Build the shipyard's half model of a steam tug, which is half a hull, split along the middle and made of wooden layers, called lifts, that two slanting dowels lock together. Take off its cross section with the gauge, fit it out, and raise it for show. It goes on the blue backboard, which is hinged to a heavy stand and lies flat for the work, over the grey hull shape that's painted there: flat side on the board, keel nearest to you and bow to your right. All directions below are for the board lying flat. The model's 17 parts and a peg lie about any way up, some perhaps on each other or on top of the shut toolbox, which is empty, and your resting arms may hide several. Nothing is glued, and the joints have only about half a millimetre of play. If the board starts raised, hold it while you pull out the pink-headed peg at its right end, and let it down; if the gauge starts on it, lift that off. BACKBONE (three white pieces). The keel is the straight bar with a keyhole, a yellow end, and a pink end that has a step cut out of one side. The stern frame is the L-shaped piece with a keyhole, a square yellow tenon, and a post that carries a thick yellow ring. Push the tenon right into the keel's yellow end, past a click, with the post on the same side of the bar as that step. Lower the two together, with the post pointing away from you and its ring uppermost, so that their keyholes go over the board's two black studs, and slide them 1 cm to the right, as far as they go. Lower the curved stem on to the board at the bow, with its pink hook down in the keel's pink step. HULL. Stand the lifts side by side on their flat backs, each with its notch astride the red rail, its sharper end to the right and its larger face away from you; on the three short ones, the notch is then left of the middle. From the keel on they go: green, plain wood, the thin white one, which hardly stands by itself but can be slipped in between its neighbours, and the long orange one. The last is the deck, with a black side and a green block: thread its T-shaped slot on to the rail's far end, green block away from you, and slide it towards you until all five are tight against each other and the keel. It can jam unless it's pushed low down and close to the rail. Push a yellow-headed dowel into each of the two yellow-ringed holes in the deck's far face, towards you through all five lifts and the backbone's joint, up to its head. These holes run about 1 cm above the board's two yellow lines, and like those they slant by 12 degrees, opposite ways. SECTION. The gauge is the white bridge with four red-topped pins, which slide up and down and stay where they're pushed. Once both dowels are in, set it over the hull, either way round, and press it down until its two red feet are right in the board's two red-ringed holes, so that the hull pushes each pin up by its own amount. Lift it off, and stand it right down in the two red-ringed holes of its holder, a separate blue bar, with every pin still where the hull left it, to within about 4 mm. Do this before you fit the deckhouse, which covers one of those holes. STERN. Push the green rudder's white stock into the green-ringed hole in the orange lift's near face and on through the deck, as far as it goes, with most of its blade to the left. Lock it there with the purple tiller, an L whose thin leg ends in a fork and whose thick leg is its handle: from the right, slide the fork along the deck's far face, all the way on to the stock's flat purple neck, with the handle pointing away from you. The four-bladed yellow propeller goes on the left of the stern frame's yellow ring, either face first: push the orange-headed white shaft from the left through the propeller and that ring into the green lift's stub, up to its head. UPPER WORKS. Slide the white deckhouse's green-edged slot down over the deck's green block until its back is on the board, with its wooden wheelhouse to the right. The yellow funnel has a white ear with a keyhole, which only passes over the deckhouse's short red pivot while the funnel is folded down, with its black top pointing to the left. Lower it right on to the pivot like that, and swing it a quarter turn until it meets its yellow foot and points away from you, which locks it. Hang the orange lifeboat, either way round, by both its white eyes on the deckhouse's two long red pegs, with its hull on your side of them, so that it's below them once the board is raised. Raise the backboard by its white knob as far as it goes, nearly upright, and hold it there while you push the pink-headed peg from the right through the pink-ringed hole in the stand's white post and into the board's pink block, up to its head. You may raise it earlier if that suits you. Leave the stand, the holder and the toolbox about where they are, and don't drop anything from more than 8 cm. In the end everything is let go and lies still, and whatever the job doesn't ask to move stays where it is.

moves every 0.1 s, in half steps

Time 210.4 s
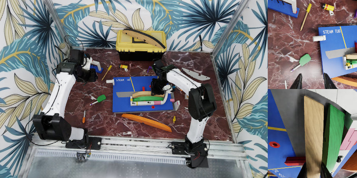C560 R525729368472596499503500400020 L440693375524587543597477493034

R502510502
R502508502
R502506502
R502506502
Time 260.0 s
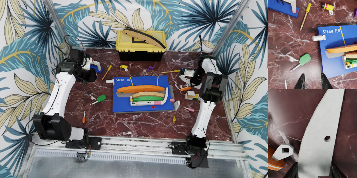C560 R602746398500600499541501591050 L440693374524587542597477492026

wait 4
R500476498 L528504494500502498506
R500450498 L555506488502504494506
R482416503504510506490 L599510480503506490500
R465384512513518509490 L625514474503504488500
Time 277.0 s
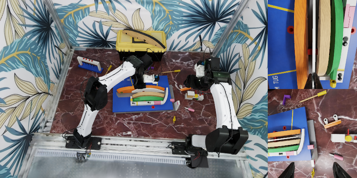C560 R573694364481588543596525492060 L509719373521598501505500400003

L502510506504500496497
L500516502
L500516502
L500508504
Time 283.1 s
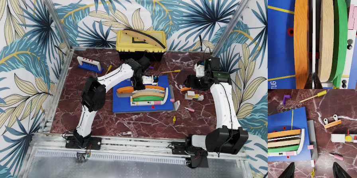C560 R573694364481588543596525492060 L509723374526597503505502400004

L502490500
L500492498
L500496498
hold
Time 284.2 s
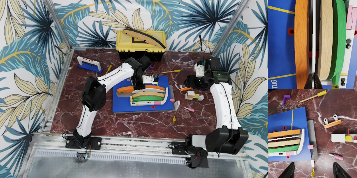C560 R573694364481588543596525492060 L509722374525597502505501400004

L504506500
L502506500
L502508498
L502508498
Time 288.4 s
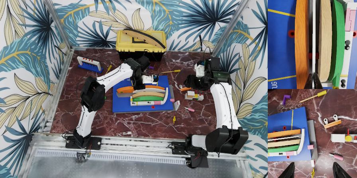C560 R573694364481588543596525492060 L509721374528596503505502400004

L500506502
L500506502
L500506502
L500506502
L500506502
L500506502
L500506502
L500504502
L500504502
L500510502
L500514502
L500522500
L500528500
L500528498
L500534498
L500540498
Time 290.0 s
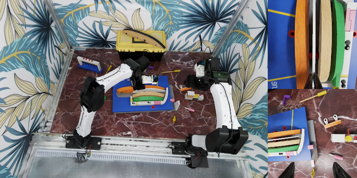C560 R573693364481588543596525492060 L509721374529596504505502400004

L500540498
L500544500
L500546500
L502546500
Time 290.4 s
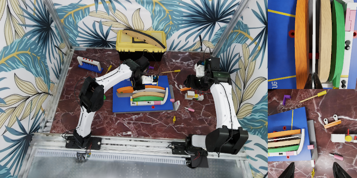C560 R573693364481588543596525492060 L509721374530595504505503400004

L502546498496500504497
L502546498496500504497
L500546500496500504497
L500546500496500504497
L500546500496500504497
L500546500496500504497
L500546500496500504497
L500540500494500504497
L500534500496500504497
L500528500496500504497
L500522500496500504497
L500516502496500504497
L500510502494500504497
L500504502496500504497
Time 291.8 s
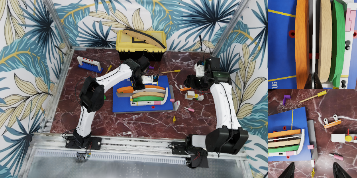C560 R573693364481588543596525492060 L509721374529596504505502400004

L500498500
hold
hold
hold
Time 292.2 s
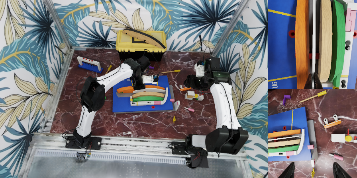C560 R573693364481588543596525492060 L510721374528596503505502400004

hold
L496504500502500494497
L494510500503500488497
L494510498503502486497
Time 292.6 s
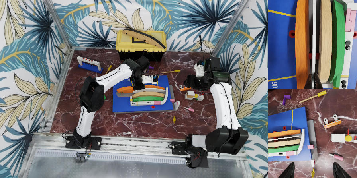C560 R573693364481588543596525492060 L509721374530595504505503400004

L494510500501502490497
L496510500500502494497
L498510500
L498510500
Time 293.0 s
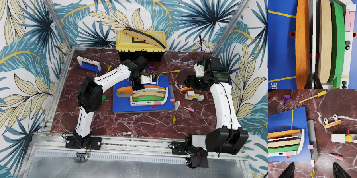C560 R573693364481588543596525492060 L509722374533594504505503400004

L498510500
L498510500
L498510500
L498510500
L496514500
L496518498
L496518498
L496518498
L496518500
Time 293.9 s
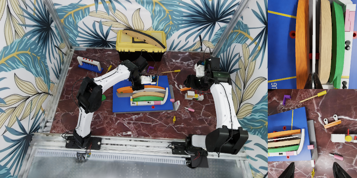C560 R573693364481588543596525492060 L509722374534594505505504400004

L496518500
L496518500
L496518500
L496518500
L496518500
L498522498
L500528496500502498497
L500534496
L502540496
L502542496
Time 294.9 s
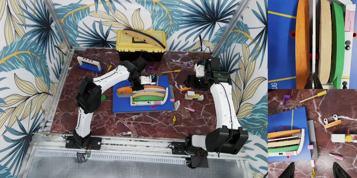C560 R573693364481588543596525492060 L509722374535594506505505400004

L502548496
L502552496
L502554496
L502556498
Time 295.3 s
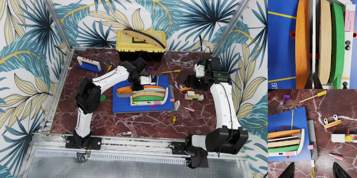C560 R573693364481588543596525492060 L509722374536593507505506400004

L502560498494502502497
L502560498494502502497
L504560496494502502497
L504560496496502504497
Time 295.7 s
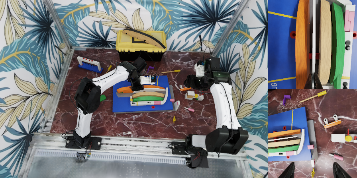C560 R573693364481588543596525492060 L509722374536593507505505400004

L502558498496502504497
L502558500496502504497
L502558500494502504497
L502558498494502504497
L502558498496502504497
L502552498496502504497
L500546500496502504497
L502540500494502504497
L502534500494502504497
L502528500496502504497
L500524500
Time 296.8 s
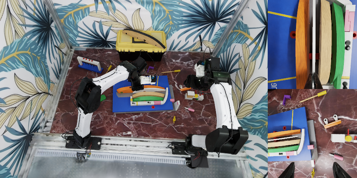C560 R573693364481588543596525492060 L509722374536593506505505400003

L498518502
L498512504
L498512502
L500512500
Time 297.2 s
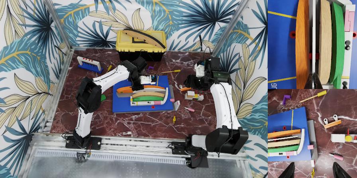C560 R573693364481588543596525492060 L509722374535593505505504400003

L500512500
L500512500
L500512500
L500512500
L500512500
L500512500
L500516500
L500522500
L500526500
L500530500
L500536500
L500542500
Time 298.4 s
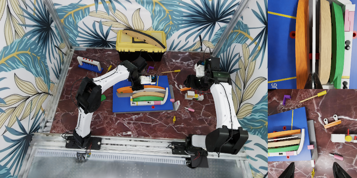C560 R573693364481588543596525492060 L509722374535593505504504400003

L500544500
L500550500
L500554500
L502558500
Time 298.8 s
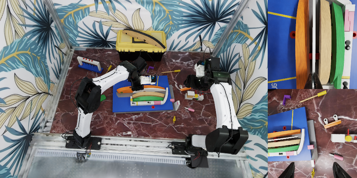C560 R573693364481588543596525492060 L509722374536593506504505400003

L502560500
L502560500
L502560500
L502560500
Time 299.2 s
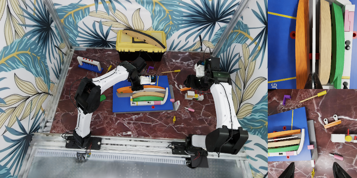C560 R573693364481588543596525492060 L509722374536593506504505400003

L502560500
L500560500
L500560500
L500560500
L502560500
L500554500
L502548500
L500542502
L500536502
L500530502
L502524502
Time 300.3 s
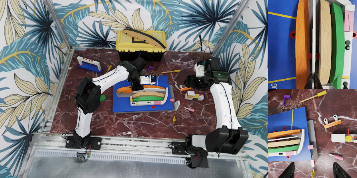C560 R573693364481588543596525492060 L509722374536593506504505400003

L502518502
L500512502
L500512502
L500512500
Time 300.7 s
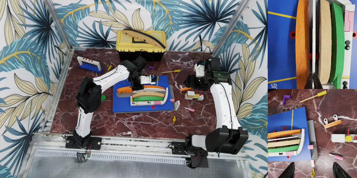C560 R573693364481588543596525492060 L509722374535593505504504400003

L500512500
L500512500
L500512500
L500512500
L500512500
L500512500
L500506500500500500497
L500500500
L500496498496502504497
L498492496493502510497
L498492496495502510497
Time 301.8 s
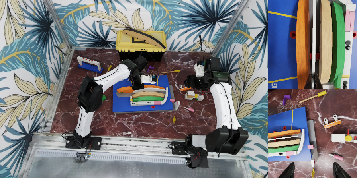C560 R573693364481588543596525492060 L509722375533594503504502400003

L496494494497500508497
L492494493
L495494492
L500488494
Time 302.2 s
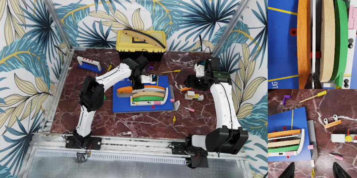C560 R573693364481588543596525492060 L508722375530595503505502400003

L500488494
L500488494
L502490496
L502490496
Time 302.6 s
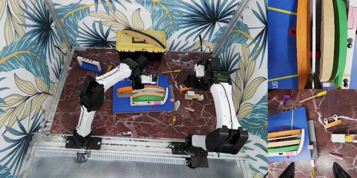C560 R573693364481588543596525492060 L508722375529596503504502400004

L502490496
L502492498
L502492500
L502492500
L502492500
L502492500
L500492500
L500492500
L502492500
L502492500
L502492500
L502494500
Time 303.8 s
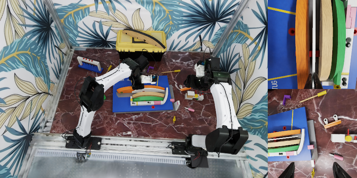C560 R573693364481588543596525492060 L508721374529596502504501400004

L502496500
L502498502
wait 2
L504500502
L506500502
L506500502
L506500502
L506500502
L506500502
L506500502
L506500504
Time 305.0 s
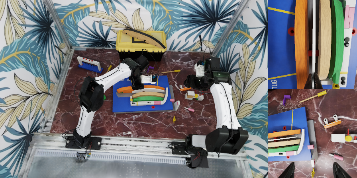C560 R573693364481588543596525492060 L508721374529596502504501400004

L504500504
L502502502
L500506500
L500506500
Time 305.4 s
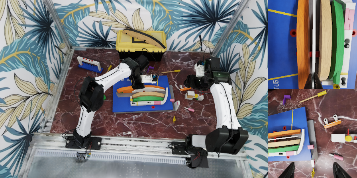C560 R573693364481588543596525492060 L509720374530595503504502400004

L500506500
L498506498
L498506498
L498506498
L498506498
L500506498
L498506498
L498506498
L500506498
L500506498
L500506498
L498506500
L498506500
L498506500
L498506500
L498510500
L500514498
L500518498
L500516500
L502518502
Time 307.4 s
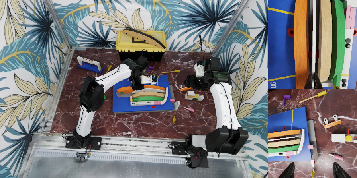C560 R573693364481588543596525492060 L508722374530595502504501400004

L502518502
L500516502
L500518502
L500518502
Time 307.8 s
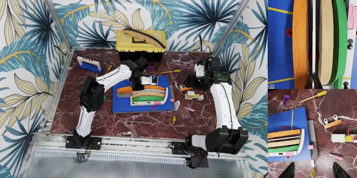C560 R573693364481588543596525492060 L508724374530595503504501400004

L500518502
L500516502
L500510502
L500508502
